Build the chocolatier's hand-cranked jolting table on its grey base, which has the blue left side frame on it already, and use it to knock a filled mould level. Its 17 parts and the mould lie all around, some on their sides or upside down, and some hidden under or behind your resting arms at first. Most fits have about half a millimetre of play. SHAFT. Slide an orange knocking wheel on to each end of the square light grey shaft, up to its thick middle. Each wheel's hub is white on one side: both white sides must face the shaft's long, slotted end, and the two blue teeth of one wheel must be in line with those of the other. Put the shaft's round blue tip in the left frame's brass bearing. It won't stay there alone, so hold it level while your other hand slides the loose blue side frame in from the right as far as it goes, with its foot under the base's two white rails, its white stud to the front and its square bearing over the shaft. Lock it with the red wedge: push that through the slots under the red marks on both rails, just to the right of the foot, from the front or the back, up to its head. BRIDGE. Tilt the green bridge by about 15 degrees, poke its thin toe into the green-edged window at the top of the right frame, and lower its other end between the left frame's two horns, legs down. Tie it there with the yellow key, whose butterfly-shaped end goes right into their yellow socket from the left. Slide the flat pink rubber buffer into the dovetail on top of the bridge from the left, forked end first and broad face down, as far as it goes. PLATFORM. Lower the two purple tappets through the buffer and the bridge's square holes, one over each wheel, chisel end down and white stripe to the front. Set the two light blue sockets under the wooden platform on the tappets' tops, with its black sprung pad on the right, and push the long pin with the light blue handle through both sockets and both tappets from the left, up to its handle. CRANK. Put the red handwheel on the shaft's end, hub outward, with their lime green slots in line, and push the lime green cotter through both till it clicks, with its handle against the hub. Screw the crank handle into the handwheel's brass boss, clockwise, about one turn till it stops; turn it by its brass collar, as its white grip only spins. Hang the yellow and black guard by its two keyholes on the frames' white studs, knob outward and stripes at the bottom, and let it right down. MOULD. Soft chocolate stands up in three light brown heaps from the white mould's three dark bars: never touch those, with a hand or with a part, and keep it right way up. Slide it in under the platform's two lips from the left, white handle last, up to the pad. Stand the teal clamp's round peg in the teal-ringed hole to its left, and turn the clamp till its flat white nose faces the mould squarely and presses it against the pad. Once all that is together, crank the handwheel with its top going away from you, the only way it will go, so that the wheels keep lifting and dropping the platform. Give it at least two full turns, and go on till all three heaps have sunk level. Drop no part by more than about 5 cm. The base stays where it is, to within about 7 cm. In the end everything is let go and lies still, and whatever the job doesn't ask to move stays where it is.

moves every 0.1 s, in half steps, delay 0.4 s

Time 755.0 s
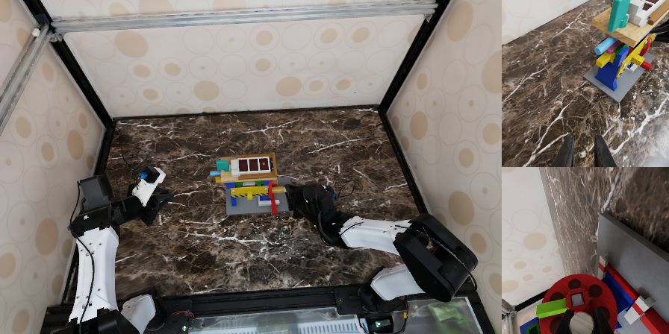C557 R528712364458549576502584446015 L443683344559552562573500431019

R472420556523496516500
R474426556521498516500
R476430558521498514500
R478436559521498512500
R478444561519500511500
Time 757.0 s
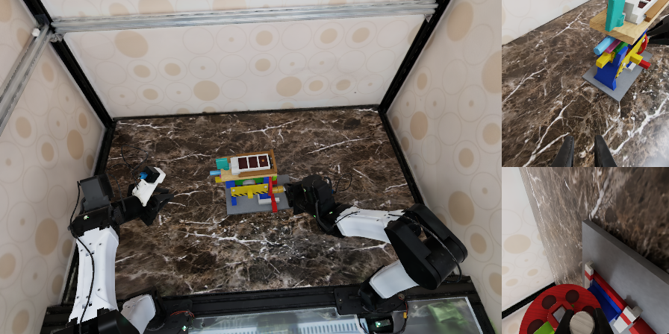C557 R528717367457558570508579439015 L443683344559552562573500431019

R462430550525494518500
R462430550525494518500
R461484507525492520500
R460538467525492520500
R460528467525490522500
R456516471513486517500
R452506471499480510500
R450500468497476510500
R446490470499476512500
R444478472501474514500
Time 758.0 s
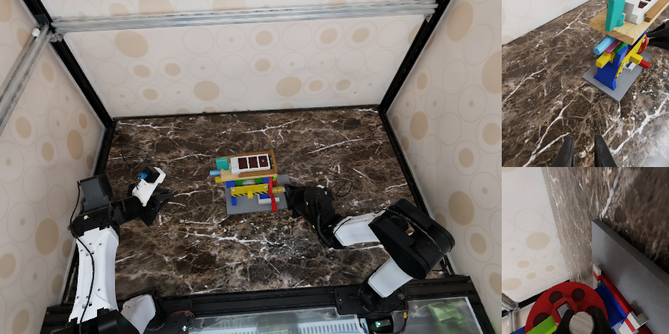C557 R527717367456541580499589454015 L443683344559552562573500431019

R444470474503476514500
R442462476505476514500
R441456480507476517500
R441450482507476519500
R441444484509476519500
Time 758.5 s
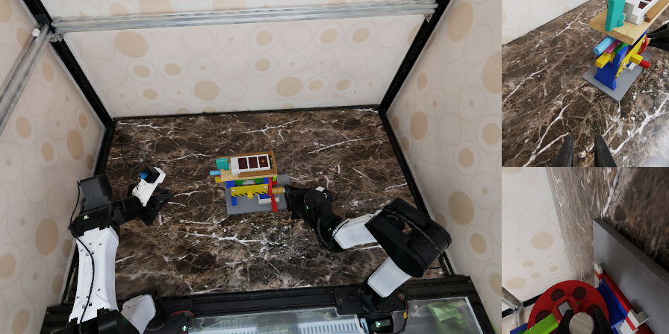C557 R527716366457540581497589454015 L443683344559552562573500431019

R441438486511476521500
R441434488513478521500
R441434490513478521500
R440428492515478521500
R440424494514478523500
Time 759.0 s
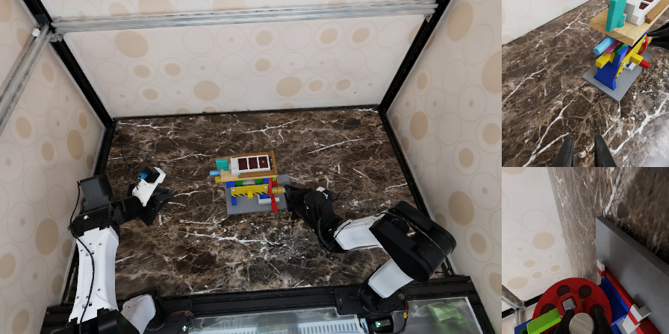C557 R528714366457540581497589455015 L443683344559552562573500431019

R440422494515480521500
R442420496515480521500
R446428494513480521500
R448436492511480519500
R455454487505480512500
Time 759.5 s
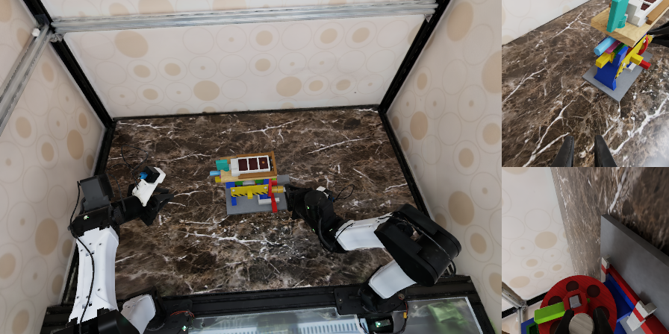C557 R528713365458540581497589455015 L443683344559552562573500431019

R461472481499480508500
R467490478494480504500
R472510474488482499500
R472508476490482499500
R471506478492482499500
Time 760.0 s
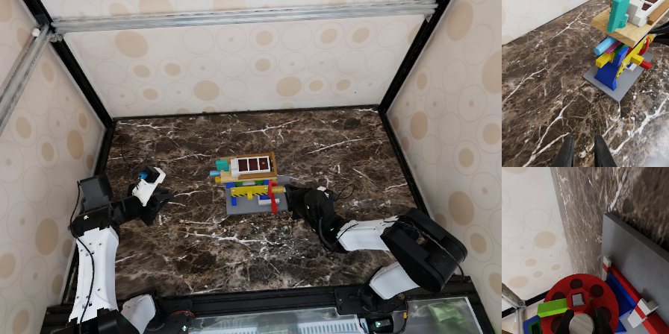C557 R528712364458542581498588453015 L443683344559552562573500431019

R471504480494482500500
R471502482494482500500
R471502482494484502500
R471502482496484502500
R471502482496482502500
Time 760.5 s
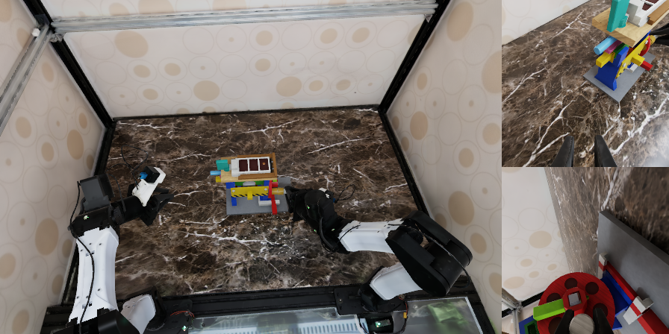C557 R528713363457544579499587451015 L443683344559552562573500431019

R471502484496482502500
R465480490502484506500
R460458497507484511500
R453428511517486519500
R446400522526488526500
R448398524526488526500
R450394527526488524500
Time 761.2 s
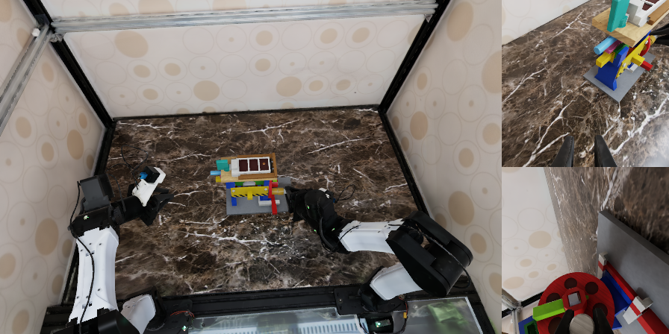C557 R528713363457544579499587451015 L443683344559552562573500431019

R452392529524490524500
R454388531524490524500
R455388535526490524500
R457388537526490524500
R459388539526492524500
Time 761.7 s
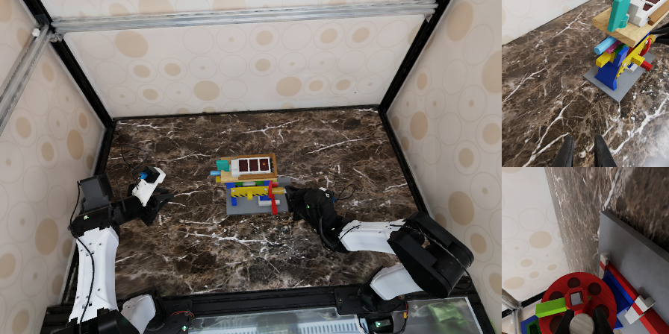C557 R528712363458545579499587450015 L443683344559552562573500431019

R459390541527490522500
R459400537525490520500
R461410535521488517500
R463416536519488517500
R465422536517488515500
